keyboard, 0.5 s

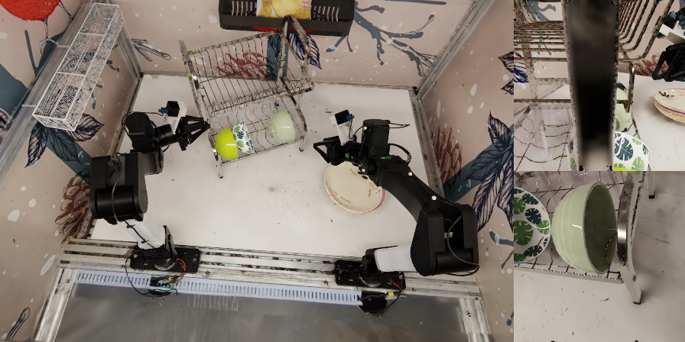R 213 792 515, -63 52 58, 77 30 56, 40. L -144 736 547, 93 0 37, 37 -1 -93, 18. Camera 951, 1 88 47, 100 -1 0

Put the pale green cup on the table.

R> a6 r6 w18 q1 j5 L> x18
